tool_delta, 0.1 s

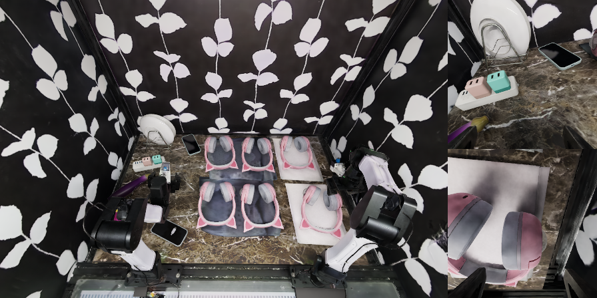R 506 769 401, 5 100 -2, 100 -5 5, 80. L -261 799 502, -16 35 92, 97 24 8, 91. Camera 897, 1 77 64, 100 -2 0

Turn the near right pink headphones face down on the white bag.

R500500501500500500499
